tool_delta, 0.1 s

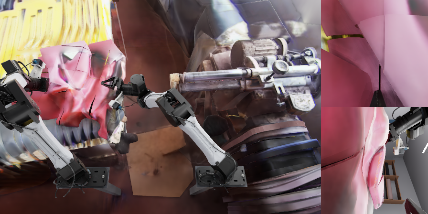R -272 850 549, -99 2 12, -2 -100 -1, 79. L -573 849 569, 3 83 56, 99 3 -11, 0. Camera 887, 1 89 46, 100 -1 0

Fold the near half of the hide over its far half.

R521490502504509503501
